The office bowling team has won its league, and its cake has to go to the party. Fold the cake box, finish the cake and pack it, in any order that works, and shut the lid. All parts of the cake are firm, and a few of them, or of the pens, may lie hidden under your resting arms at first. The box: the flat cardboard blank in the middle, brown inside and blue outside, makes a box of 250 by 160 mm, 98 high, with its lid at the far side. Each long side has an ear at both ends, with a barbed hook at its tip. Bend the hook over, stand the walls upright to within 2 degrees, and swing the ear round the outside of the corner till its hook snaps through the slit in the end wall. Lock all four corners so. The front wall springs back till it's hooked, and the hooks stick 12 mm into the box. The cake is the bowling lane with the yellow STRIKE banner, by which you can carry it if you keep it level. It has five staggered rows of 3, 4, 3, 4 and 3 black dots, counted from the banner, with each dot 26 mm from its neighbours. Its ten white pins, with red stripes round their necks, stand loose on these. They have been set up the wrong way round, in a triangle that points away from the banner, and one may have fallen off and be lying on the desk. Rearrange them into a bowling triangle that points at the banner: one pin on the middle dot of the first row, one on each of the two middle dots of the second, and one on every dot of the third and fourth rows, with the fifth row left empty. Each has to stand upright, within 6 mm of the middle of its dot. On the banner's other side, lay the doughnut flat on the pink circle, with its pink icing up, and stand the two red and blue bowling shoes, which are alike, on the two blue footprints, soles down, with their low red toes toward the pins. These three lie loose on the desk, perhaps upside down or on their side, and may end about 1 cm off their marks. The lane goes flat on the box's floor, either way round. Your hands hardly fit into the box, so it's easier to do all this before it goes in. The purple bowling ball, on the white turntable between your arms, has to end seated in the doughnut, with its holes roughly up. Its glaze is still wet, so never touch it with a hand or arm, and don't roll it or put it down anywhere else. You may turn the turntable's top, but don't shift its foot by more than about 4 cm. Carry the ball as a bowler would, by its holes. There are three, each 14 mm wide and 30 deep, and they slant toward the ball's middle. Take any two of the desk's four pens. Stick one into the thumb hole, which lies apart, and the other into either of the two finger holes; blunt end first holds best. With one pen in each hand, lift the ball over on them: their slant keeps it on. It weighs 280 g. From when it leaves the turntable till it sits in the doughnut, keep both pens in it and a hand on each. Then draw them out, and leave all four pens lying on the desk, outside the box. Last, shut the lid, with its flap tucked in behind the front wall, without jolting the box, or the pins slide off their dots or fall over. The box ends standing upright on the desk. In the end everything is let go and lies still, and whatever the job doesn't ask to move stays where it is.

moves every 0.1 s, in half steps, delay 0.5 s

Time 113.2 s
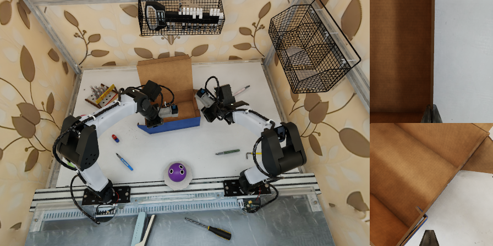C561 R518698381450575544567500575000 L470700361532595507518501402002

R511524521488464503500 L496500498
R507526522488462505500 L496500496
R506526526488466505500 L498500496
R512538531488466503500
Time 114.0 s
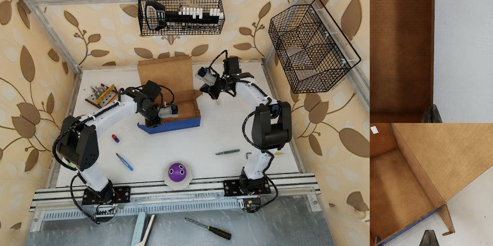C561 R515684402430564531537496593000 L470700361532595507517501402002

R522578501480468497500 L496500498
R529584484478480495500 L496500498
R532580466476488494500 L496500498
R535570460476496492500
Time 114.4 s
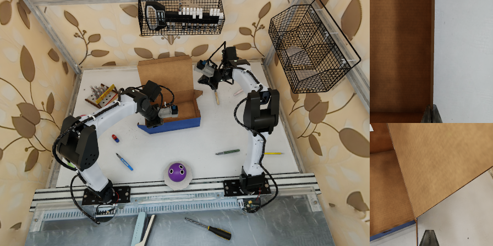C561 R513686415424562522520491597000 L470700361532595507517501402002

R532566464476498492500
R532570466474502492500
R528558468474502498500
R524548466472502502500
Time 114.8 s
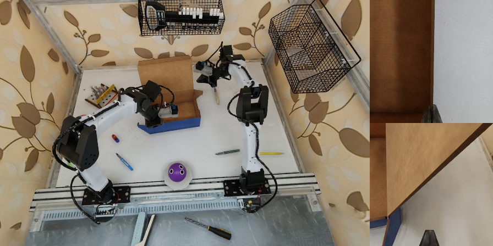C561 R512694421423563512506488599000 L470700361532595507517501402002

R520536465472500506500
R516528463471500510500
R516524463471500510500 L496500498
R516524465471502510500
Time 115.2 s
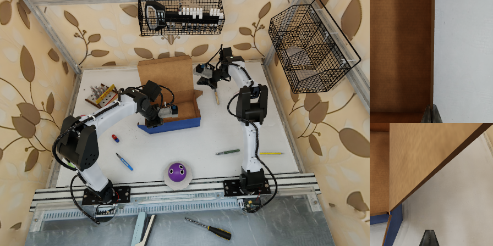C561 R513697420423563511503487599000 L470700361532595507517501401002

R520526467472502506500
R524532468474502502500
R526534468472504500500
R526536470474504500500
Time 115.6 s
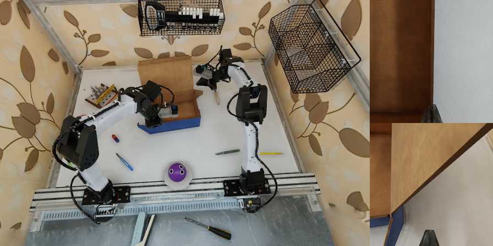C561 R512698420421561509503488599000 L470700361532595507517501401002

R526536470474504498500
R528536470472504498500
R528536468472504498500
R528534468472504498500
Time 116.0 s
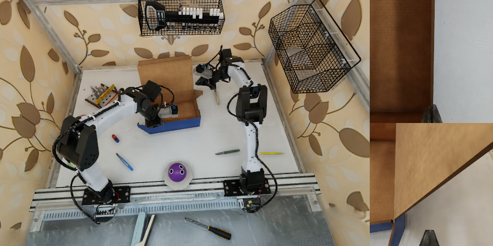C561 R511696419419558508502489599000 L470700361532595507517501401002

R528534468472504498500
R528536468472504498500
R528536468472504498500
R528536468472504498500
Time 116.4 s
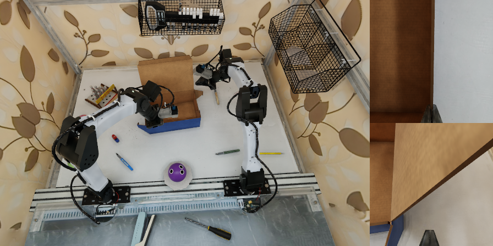C561 R510696419419557508502489599000 L470700360532594507516502401002

R528536468472504498500
R500500500500500500500 L500500500500500500498
R500500500
R496498500
R500500494
R501502490494500500500
R501502488492500499500
R501502488492500499500
R501502488492500499500
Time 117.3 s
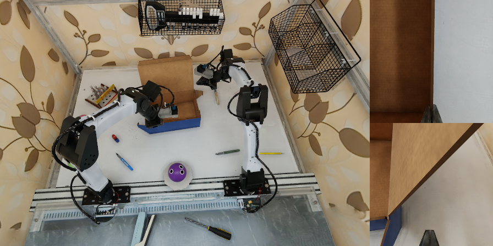C561 R512697421418557510503487599000 L470700360532594507516502401002

R501502488492500499500
R501502488492500499500
R501502490492500499500
R501502492
R500500496
hold
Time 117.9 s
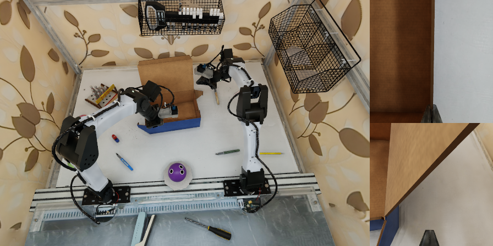C561 R512696421418557510503486599000 L470700360532594507516502401002

hold
hold
R500500502
hold
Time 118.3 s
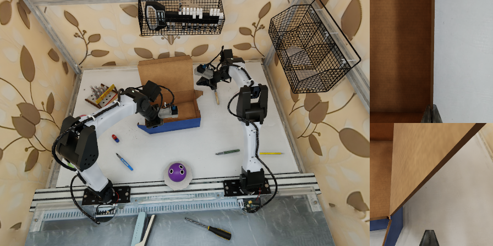C561 R512697420418557509503489599000 L470700360532594507516502401002

hold
hold
hold
hold
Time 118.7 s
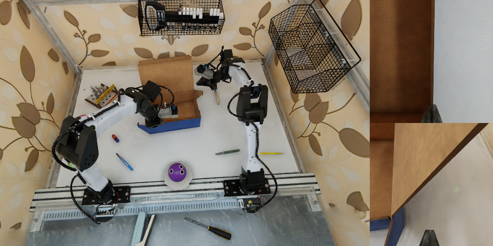C561 R512697419419557508503490599000 L470700360532594507516502401002

hold
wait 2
R506506494496500500500
R511510491492502499500 L498500500502500500498
R511512489492502499500
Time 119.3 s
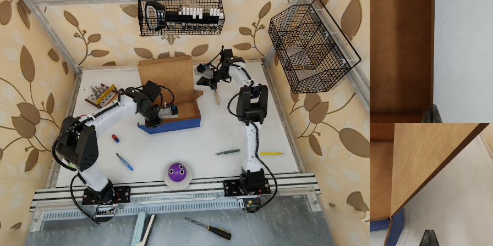C561 R512697420418557508503489599000 L470700360532594507516502401002

R509516487490502499500
R511518483488502499500
R513522479484502499500
R515522479484502497500
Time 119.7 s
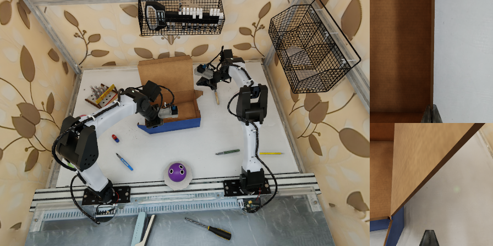C561 R512697419418557508503490600000 L470700360532594507516502401002

R513522479484502497500
R511522483486502499500
R509520485490500499500
R507520488492500499500
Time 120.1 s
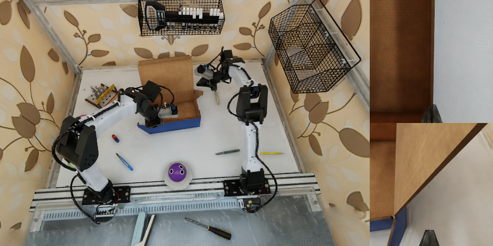C561 R512698419418557507503492600000 L470700360532594507516502401002

R507518488492500499500
R507516490494500500500
R507514490
R507514490
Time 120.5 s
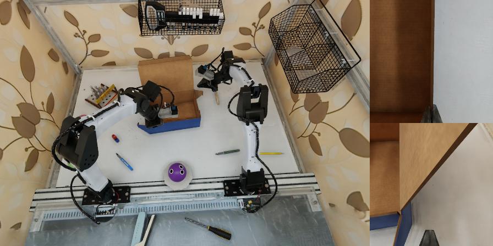C561 R513698417419558505503496600000 L470700360532594507516502401002

R507514490
R507514492
R507512492
R507512492
